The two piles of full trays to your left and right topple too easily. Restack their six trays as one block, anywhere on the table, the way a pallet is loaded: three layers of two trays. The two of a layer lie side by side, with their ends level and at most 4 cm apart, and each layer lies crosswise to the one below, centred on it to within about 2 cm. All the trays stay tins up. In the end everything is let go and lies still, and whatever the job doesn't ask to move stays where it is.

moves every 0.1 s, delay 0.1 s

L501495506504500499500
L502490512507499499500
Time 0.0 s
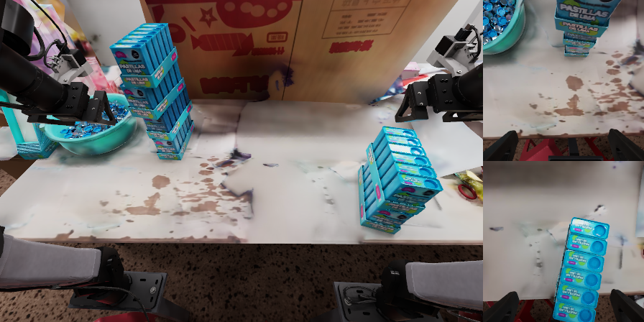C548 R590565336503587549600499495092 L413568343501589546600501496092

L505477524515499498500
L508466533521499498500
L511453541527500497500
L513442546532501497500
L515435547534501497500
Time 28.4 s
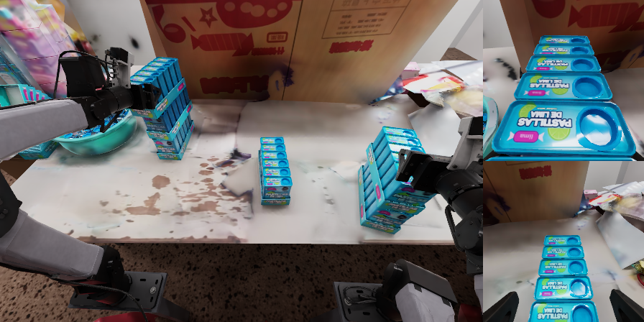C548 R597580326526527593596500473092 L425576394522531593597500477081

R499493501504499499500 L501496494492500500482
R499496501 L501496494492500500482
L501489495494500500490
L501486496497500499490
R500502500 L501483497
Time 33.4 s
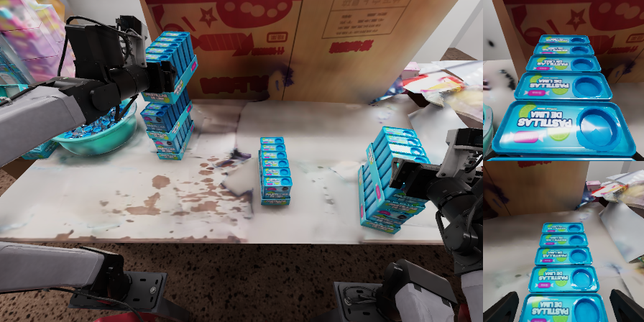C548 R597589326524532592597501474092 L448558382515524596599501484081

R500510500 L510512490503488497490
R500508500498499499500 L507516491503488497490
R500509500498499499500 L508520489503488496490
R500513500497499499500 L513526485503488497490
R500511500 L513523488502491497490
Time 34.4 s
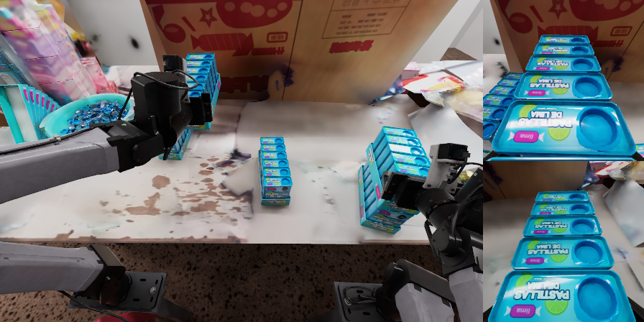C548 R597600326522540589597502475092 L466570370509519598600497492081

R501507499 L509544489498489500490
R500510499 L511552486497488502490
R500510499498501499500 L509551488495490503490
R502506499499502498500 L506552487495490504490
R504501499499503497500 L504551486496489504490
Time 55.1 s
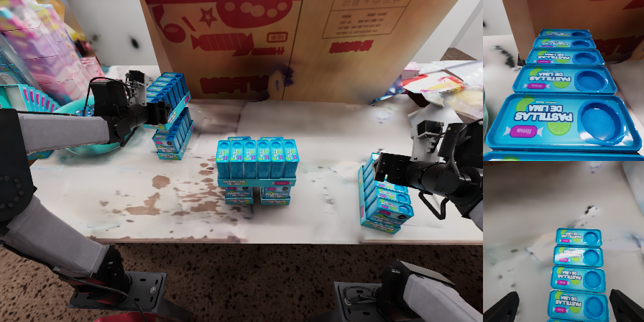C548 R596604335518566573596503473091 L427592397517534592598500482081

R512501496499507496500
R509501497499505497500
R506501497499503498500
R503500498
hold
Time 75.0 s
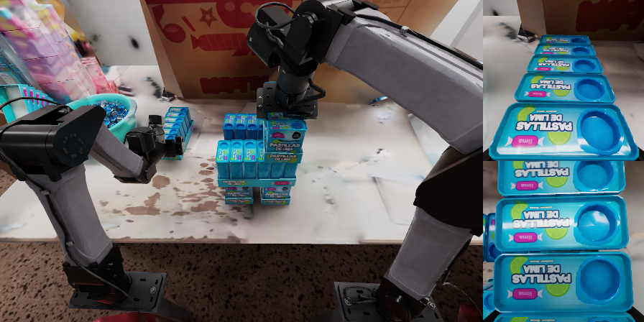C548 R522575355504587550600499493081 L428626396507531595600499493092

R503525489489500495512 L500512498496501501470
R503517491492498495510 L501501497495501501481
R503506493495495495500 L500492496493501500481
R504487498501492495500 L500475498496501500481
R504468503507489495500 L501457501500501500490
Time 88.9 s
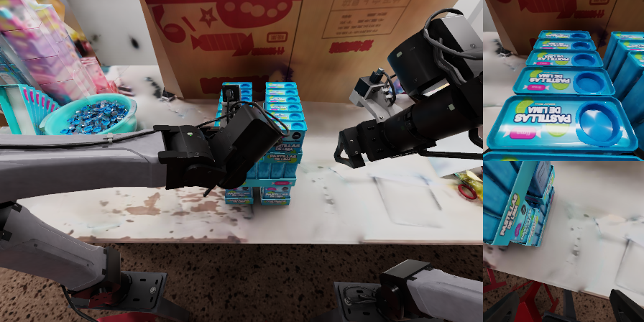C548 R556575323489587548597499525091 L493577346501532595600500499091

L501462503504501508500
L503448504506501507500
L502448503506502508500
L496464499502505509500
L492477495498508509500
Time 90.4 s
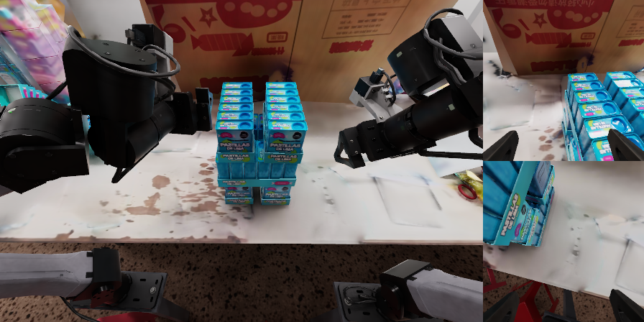C548 R556575323489587548597499525091 L469552337521525595598496480091

L478547479490515508500
L487549481490514508500
L495552483490514509500
L502543488490512508500
L503539490491510508500
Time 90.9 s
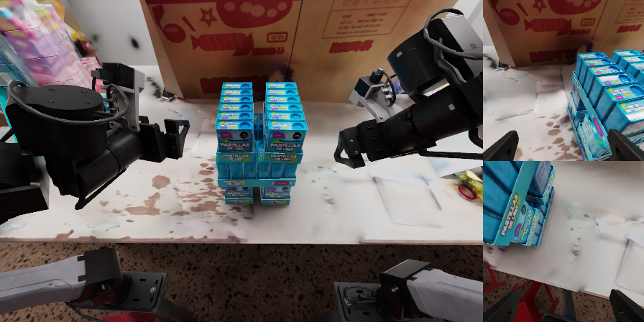C548 R556575323489587548597499525091 L460563332528528592596496472091

L503535491492509507500
L502535491492508507500
L502532492493507506500
L503528493493507506500
L504526494494507506500
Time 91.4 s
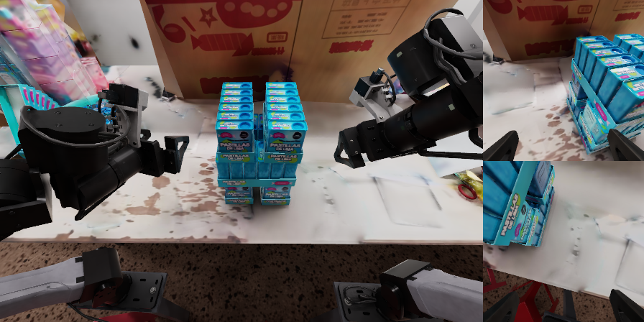C548 R556575323489587548597499525091 L459568330530531590595497470091

L503524495494506505500
L501524495495505505500
L501522495495505505500
L502519496495505504500
L504516497495505504500
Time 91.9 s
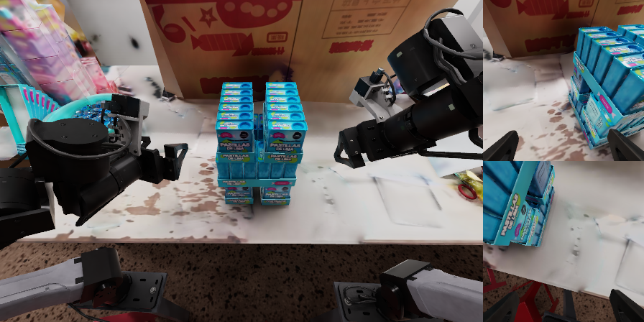C548 R556575323489587548597499525091 L457572330530532590595497470091

L505515496495505504500
L506515496495506504500
L506515496495506504500
L506515496495506504500
L506514496496505504500
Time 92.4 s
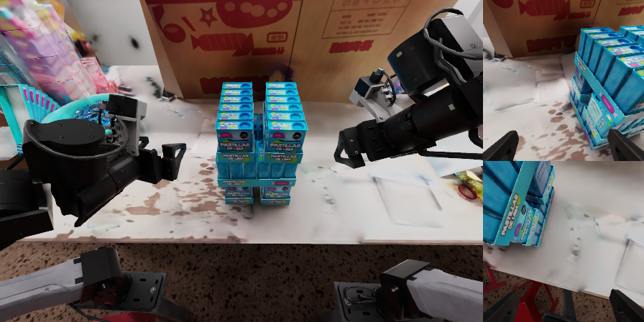C548 R556575323489587548597499525091 L457572330530532590595497469091

L504511496496504503500
L502509497497503503500
L501506498498501502500
L499505499
L499504500
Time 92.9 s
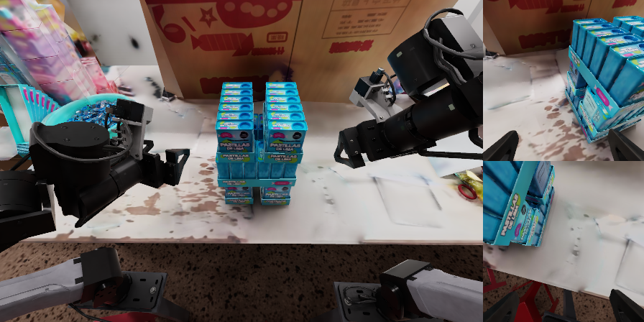C548 R556575323489587548597499525091 L458575329533535588594498465091

L499503500
hold
hold
hold
hold
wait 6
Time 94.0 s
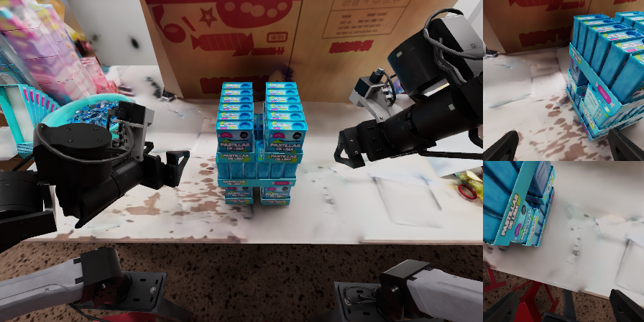C548 R556575323489587548597499525091 L458576329533536587594499465091

hold
hold
hold
hold
hold
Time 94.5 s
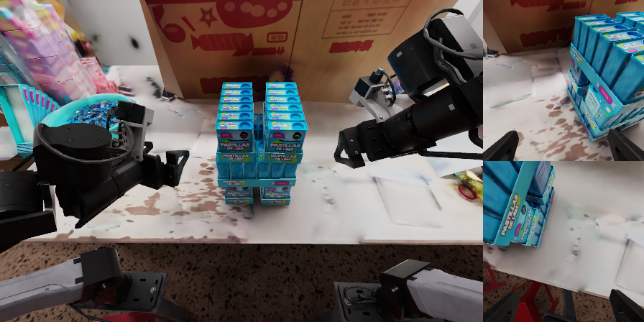C548 R556575323489587548597499525091 L458576329532536588594499466091

done
